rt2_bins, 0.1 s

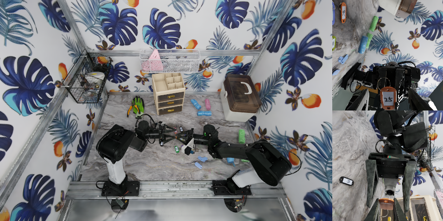R 244 -11 168, 24 95 -18, 38 8 92, 21. L 268 11 158, 4 -100 -5, 38 -3 92, 57. Camera -131 62 892, 62 -1 -79, -1 -100 0

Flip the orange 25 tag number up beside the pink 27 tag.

0 128 128 128 128 128 128 219 128 128 128 128 128 128 102
